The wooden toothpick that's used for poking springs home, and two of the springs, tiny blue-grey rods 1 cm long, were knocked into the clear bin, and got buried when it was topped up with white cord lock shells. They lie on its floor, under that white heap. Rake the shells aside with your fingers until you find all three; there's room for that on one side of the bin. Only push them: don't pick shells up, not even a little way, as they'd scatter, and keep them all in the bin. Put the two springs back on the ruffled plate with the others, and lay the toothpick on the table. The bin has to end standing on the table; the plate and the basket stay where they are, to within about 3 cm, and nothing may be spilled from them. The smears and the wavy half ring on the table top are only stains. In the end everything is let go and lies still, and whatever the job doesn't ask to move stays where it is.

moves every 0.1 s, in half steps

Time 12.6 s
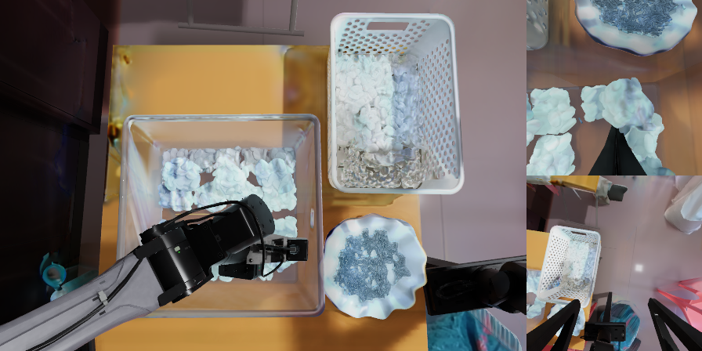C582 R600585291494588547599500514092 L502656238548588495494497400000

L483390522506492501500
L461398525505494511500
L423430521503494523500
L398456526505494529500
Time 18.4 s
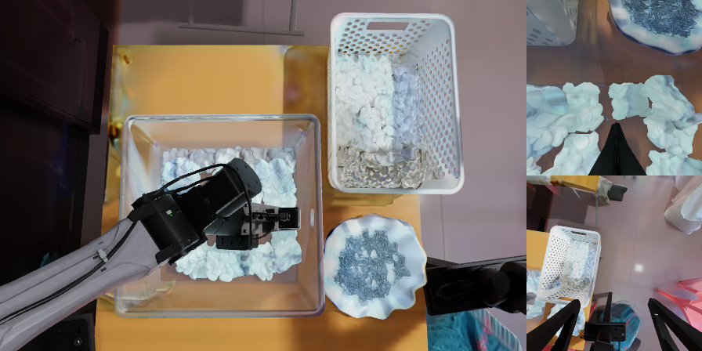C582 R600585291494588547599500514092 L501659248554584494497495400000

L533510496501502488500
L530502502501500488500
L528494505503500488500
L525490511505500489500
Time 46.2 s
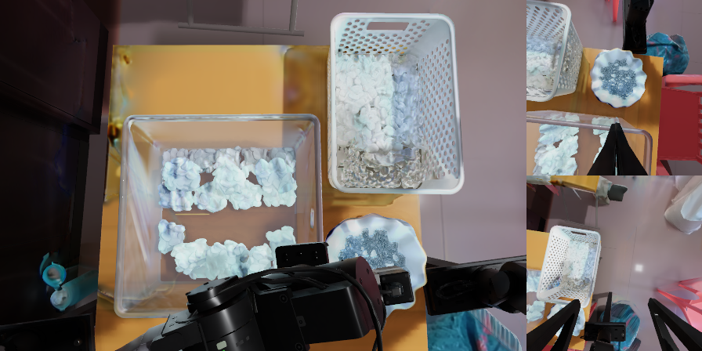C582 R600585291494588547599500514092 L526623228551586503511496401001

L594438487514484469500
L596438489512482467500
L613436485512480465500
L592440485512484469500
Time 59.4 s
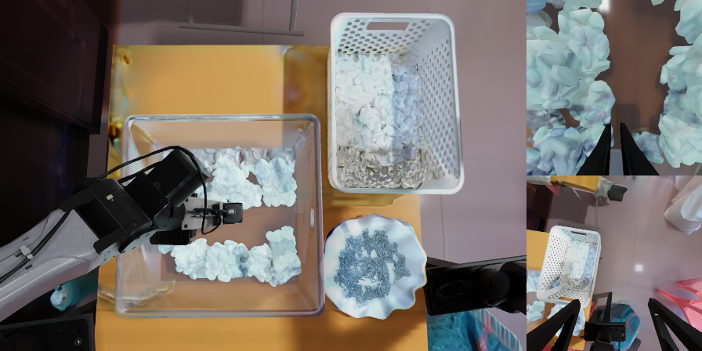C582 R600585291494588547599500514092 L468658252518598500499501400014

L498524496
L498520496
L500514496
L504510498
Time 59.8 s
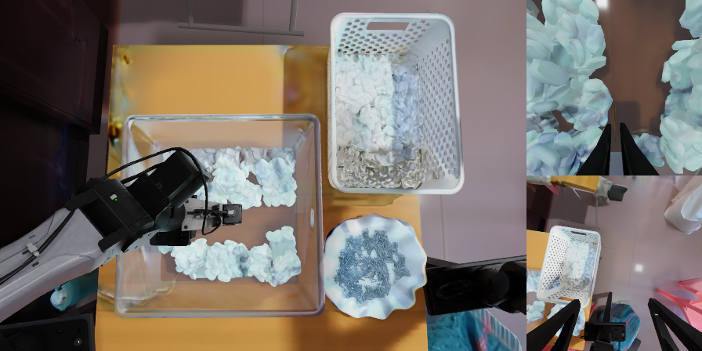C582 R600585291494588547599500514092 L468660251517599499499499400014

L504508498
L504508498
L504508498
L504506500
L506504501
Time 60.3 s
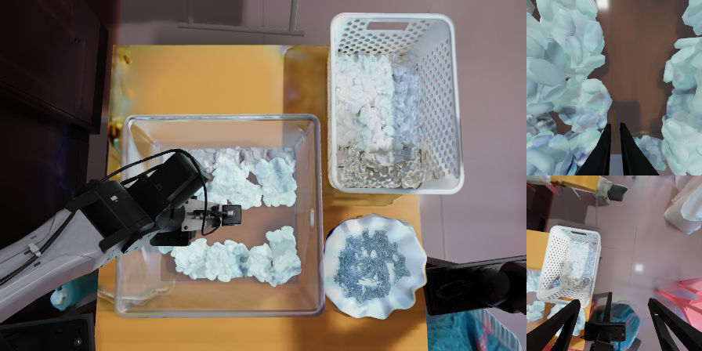C582 R600585291494588547599500514092 L468660251518598500499500400014

L504502500
hold
hold
hold
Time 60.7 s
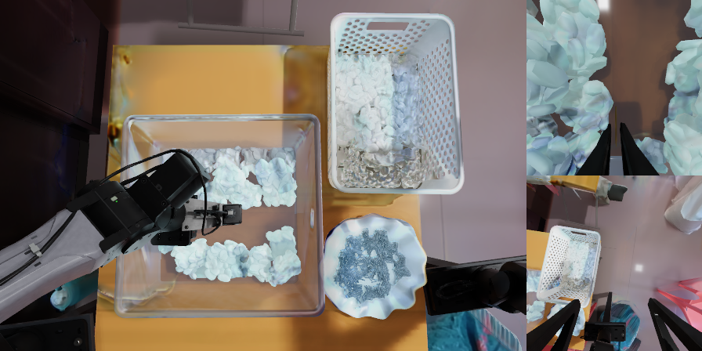C582 R600585291494588547599500514092 L468661251518598500499501400014

hold
L500502498
L500504498
L500504498
hold
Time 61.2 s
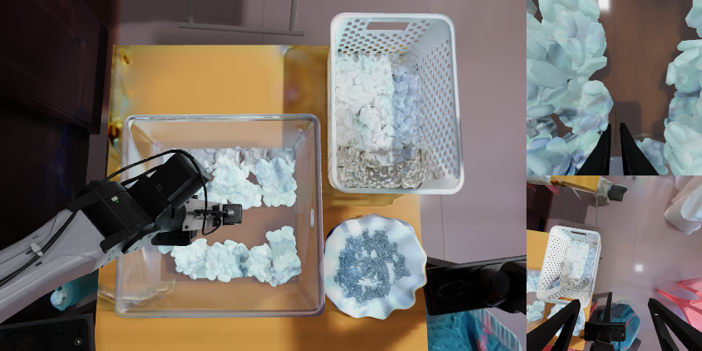C582 R600585291494588547599500514092 L468661251518598500499500400014

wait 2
L502502498
L500506498
L500506498
L500504498
L500504498
L500504498
L500504498
L500504498
L500504498
L500504498
L500504498500500500486
L500504498500500500486
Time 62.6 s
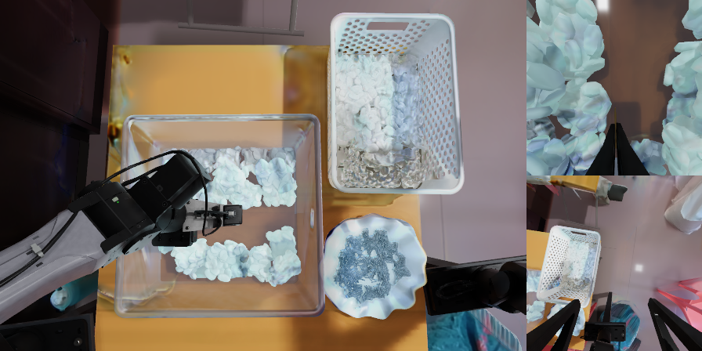C582 R600585291494588547599500514092 L468661251519598500499500400002

L500504502
L498504504
L498504504
L498504504
L498504504
L498504504
L498504504
L498504504
L498504504
L498504504
L498504504
L498504504
L508478499500500498500
L519450496501500494500
L517418492501500492500
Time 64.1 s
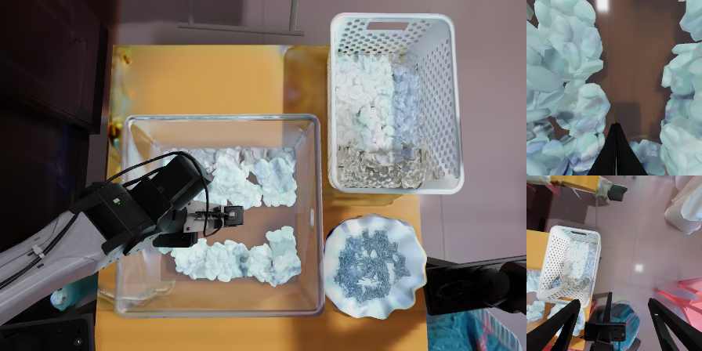C582 R600585291494588547599500514092 L469661250519598499499499400001

L517386494501500492500
L500372504500496496500
L487370510502494502500
L480360518502488502500
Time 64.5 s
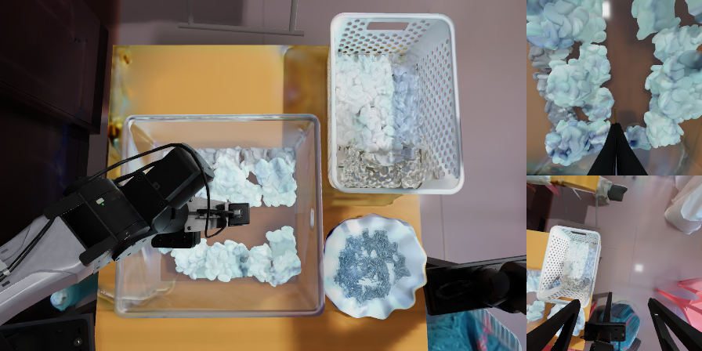C582 R600585291494588547599500514092 L473648252522598501499501400001

L475346523502482502500
L471330539504476500500
L466364530504478500500
L458368531504478502500
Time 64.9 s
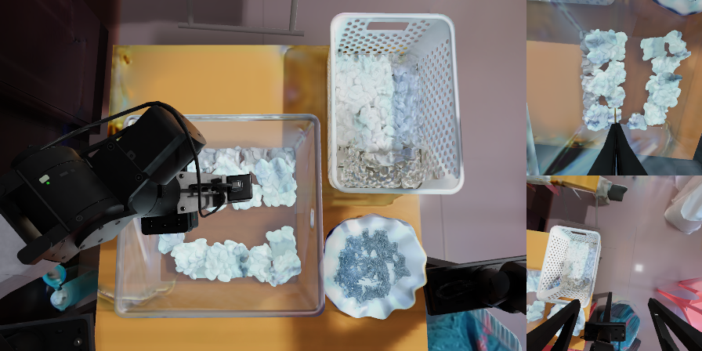C582 R600585291494588547599500514092 L475629258525597505507503400001

L442388549506472503500
L437384585512464499500
L430422598512464499500
L429462590510468503500
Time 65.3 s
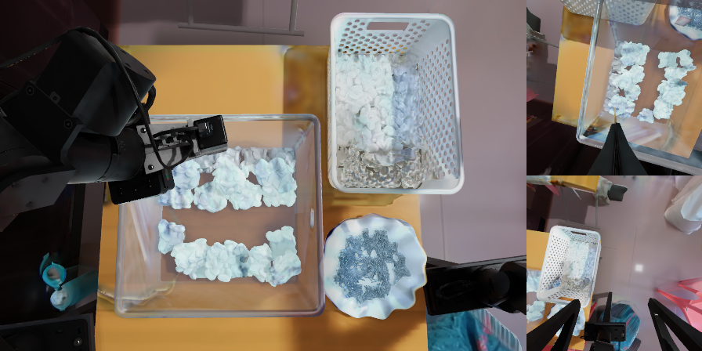C582 R600585291494588547599500514092 L469615272529595515523508403001

L434488581507474505500
L451488559505480505500
L456478567510480501500
L456470577514480498500
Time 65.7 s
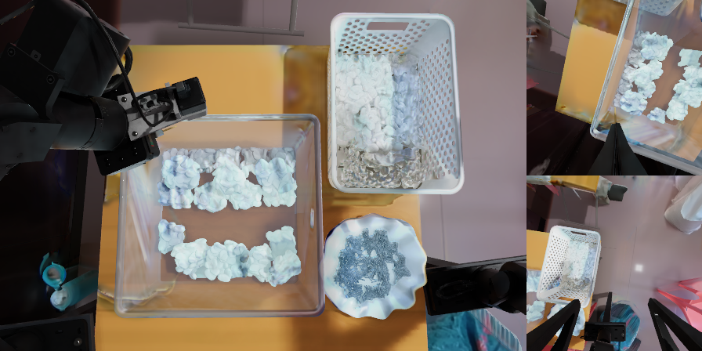C582 R600585291494588547599500514092 L463617281526595517532508406001

L451472593519478496500
L458472582518480498500
L463472586521480496500
L465468590523480495500
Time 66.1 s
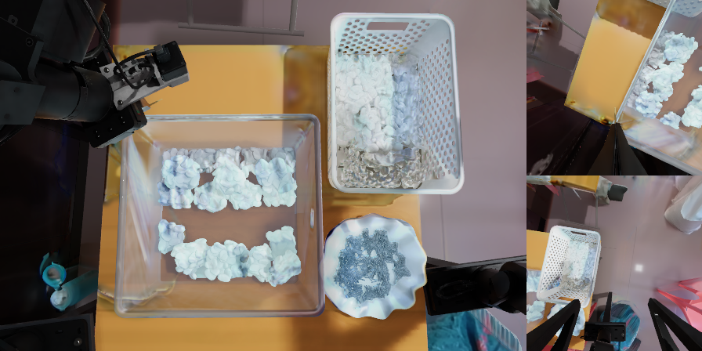C582 R600585291494588547599500514092 L458618291525594522540511409001

L459468606523476493500
L459466590521478494500
L463480588519480496500
L464494584516480498500
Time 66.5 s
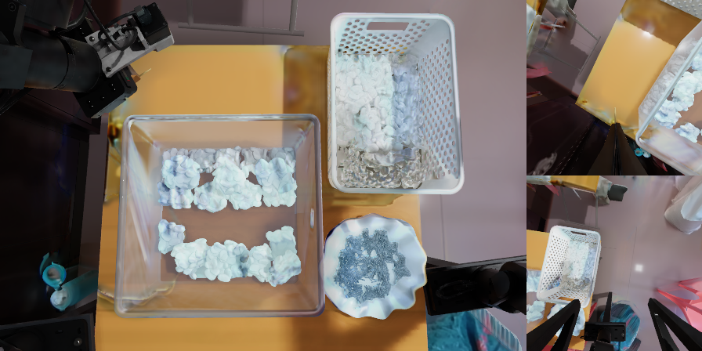C582 R600585291494588547599500514092 L454620302525593528549513414001

L462504594516480498500
L462526580506484501500
L468538563498492504500
L478546546489500505500
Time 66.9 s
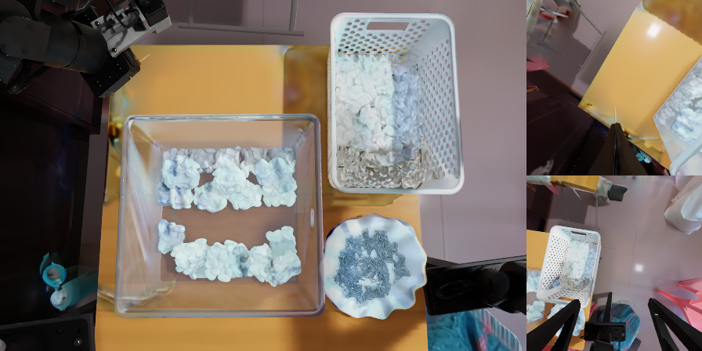C582 R600585291494588547599500514092 L450630312522594527554511417001

L483526528491502505500
L483532510485506504500
L480538500481508506500
L480554500477508505500
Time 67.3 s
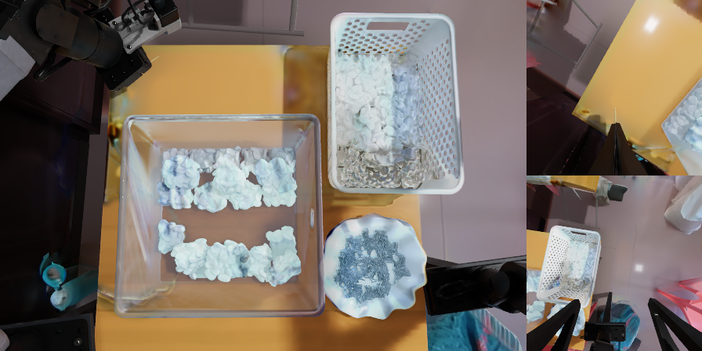C582 R600585291494588547599500514092 L451639315521596520553507415001

L478568497479508506500
L477564491483506506500
L479544493490506503500
L482534496494506503500
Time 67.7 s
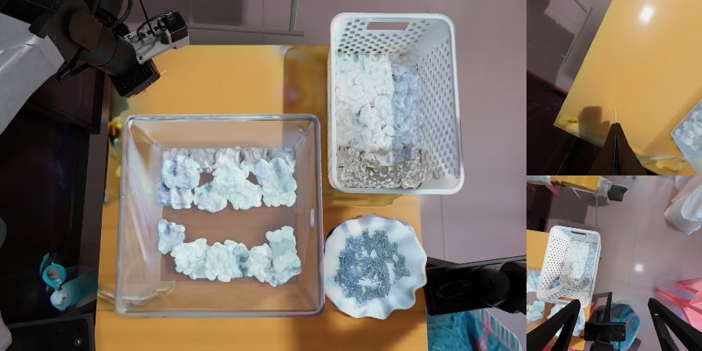C582 R600585291494588547599500514092 L450651314518598511551500414001

L484532500496504502500
L485530504
L485524506498504502500
L487516508
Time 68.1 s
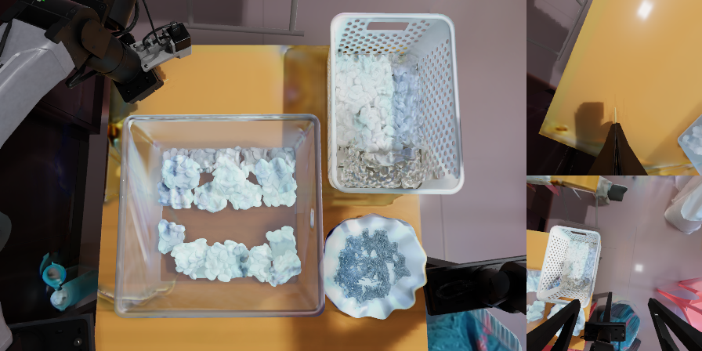C582 R600585291494588547599500514092 L449657313517598508550498414001

L489512509
L489504511
L487504508502502500500
L487508505500502502500
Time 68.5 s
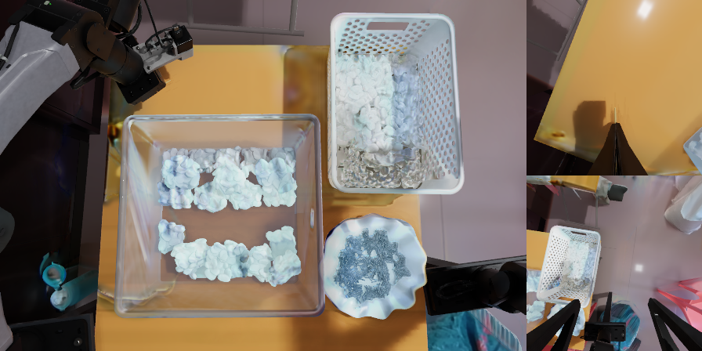C582 R600585291494588547599500514092 L450659313517598508550499413001

L488510503
L486508502
L486502502
L487498505
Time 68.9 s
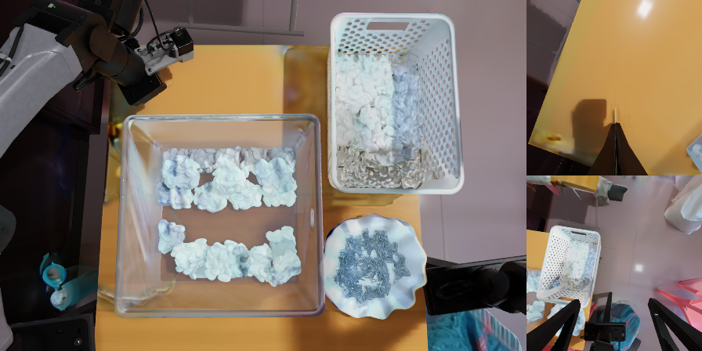C582 R600585291494588547599500514092 L449660313517598508550498413001

L487496505
L487496505
L487496505
L487496505
L490496503
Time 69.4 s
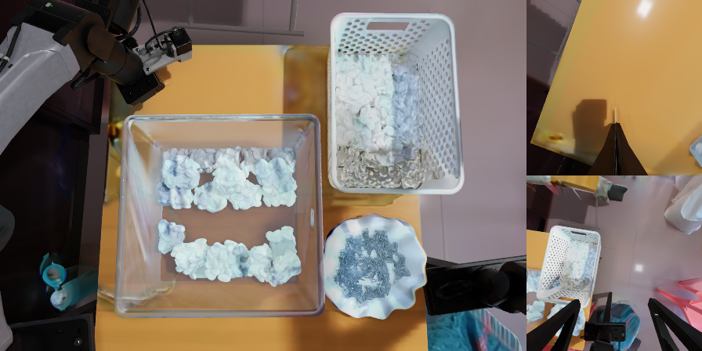C582 R600585291494588547599500514092 L448660313517598508549498413001

L494496501
L498496500
L502496500
L502496502
L502496502
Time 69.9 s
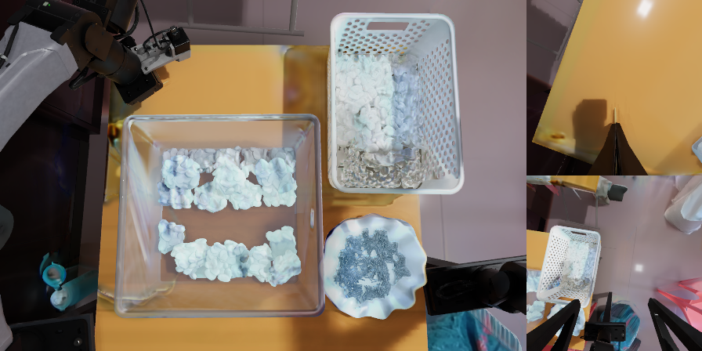C582 R600585291494588547599500514092 L448660314517598508549499413001

L502496502
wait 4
L498500496
L498500496
L500500496
L500500496
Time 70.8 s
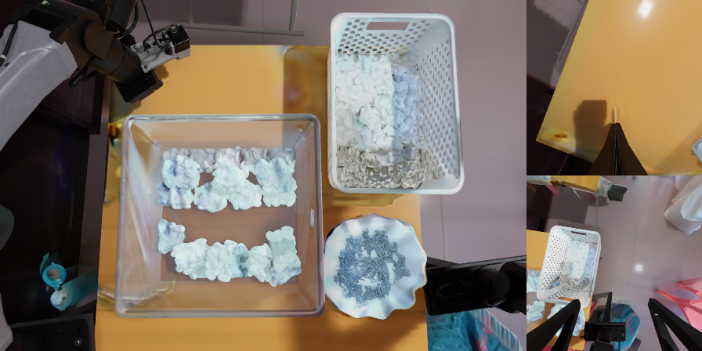C582 R600585291494588547599500514092 L448660314517598509549499413001

hold
hold
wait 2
L500500500500498500514
L500500500500498500514
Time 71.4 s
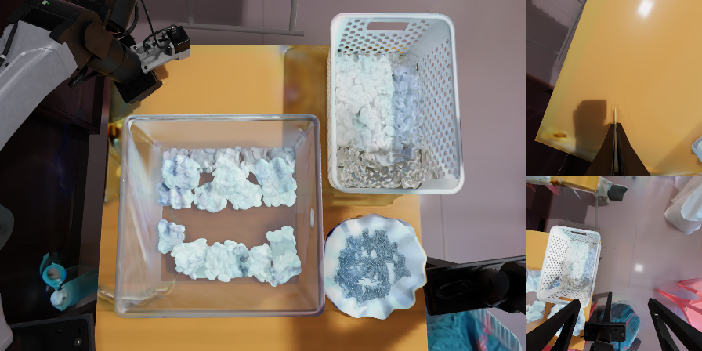C582 R600585291494588547599500514092 L448660314517598508549499413009

L500500500500498500510
hold
hold
hold
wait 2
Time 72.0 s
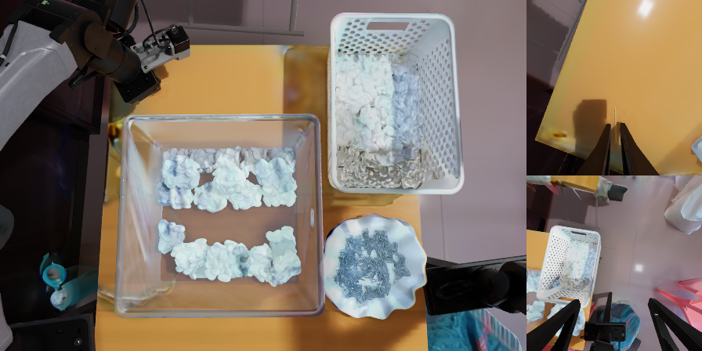C582 R600585291494588547599500514092 L448660314517598508549499413014

L500452502504498497500
L499404506509498495500
L501376506513498493500
L505354509517500492500
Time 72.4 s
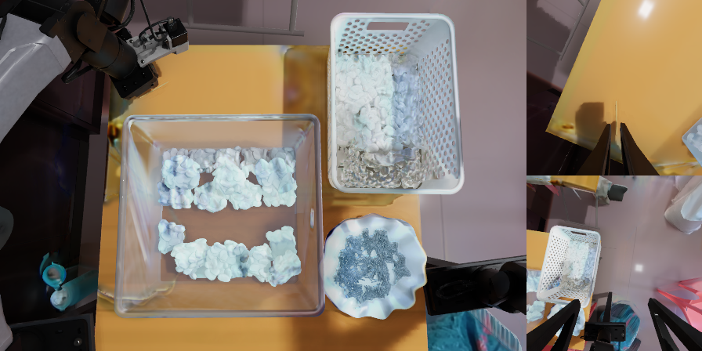C582 R600585291494588547599500514092 L448654315517598510550500413014

L502332500527500489500
L500314496536500488500
L501350494531500490500
L504354486536500488500
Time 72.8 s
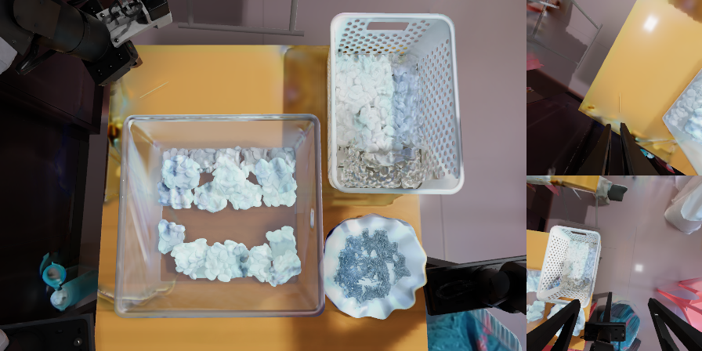C582 R600585291494588547599500514092 L448632315521595523551509414014

L509366479538500488500
L519390460529510491500
L540392454527520491500
L548410453521526494500
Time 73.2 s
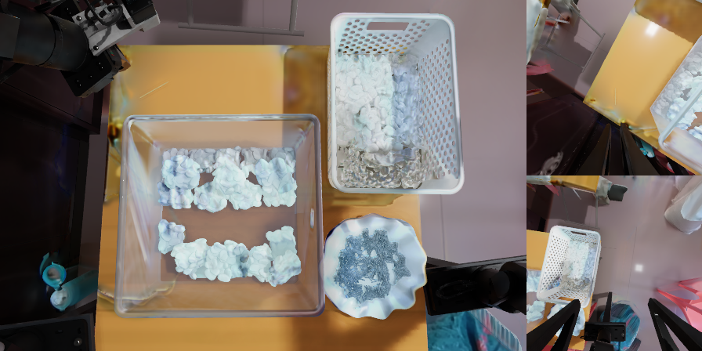C582 R600585291494588547599500514092 L450619307524593528548514414014

L548440439510530497500
L543464425502532500500
L541474410498534502500
L531470425500528500500
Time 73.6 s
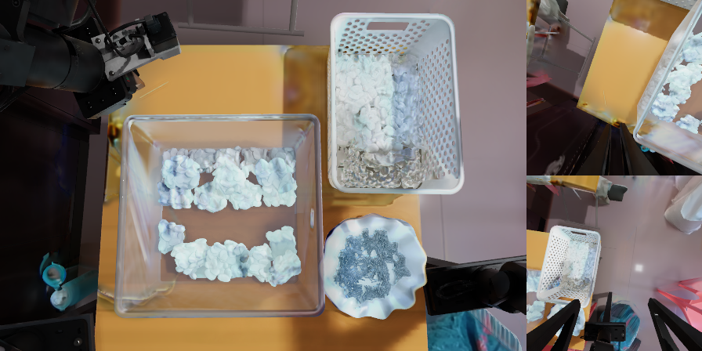C582 R600585291494588547599500514092 L456618298525594524537514408014

L533466425500528498500
L534466419498530498500
L540470406496534498500
L534470421498528498500
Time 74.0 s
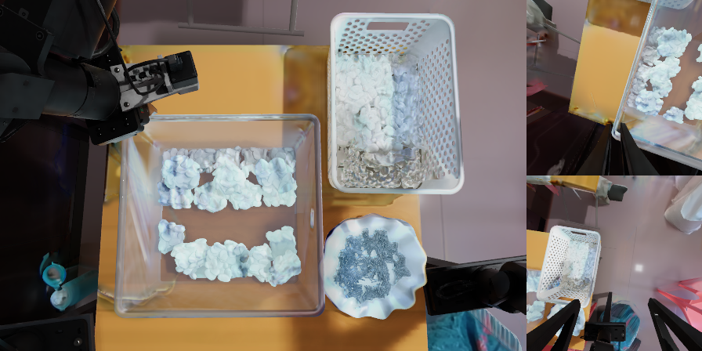C582 R600585291494588547599500514092 L461617287525595518525512404014

L533484423496530498500
L533500425496530498500
L536512422494532499500
L530500439497528496500
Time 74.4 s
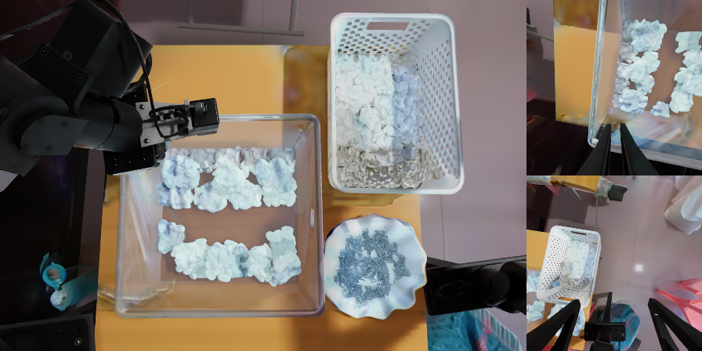C582 R600585291494588547599500514092 L466622277522597510513507401014

L525500461501524492500
L519504474503518490500
L517512478503518490500
L524504487505516489500
